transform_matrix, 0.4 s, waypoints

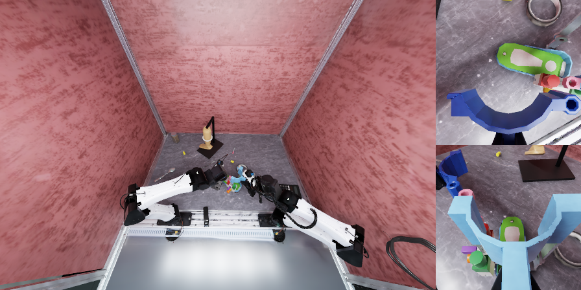R 175 -104 177, 57 64 -51, 76 -65 2, 14. L 176 56 186, 44 -26 -86, -45 -89 4, 8. Camera -130 52 873, 64 0 -77, 1 -100 1
right matrix: 0.320 0.756 0.571 0.175 0.401 -0.654 0.642 -0.104 0.858 0.023 -0.512 0.177; gripper: 0.014
left matrix: 0.781 -0.446 0.437 0.176 -0.365 -0.894 -0.260 0.056 0.506 0.044 -0.861 0.186; gripper: 0.008

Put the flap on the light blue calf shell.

right matrix: 0.309 0.768 0.561 0.173 0.407 -0.640 0.651 -0.101 0.859 0.027 -0.511 0.177; gripper: 0.000
left matrix: 0.783 -0.436 0.444 0.176 -0.292 -0.888 -0.356 0.052 0.550 0.149 -0.822 0.179; gripper: 0.000
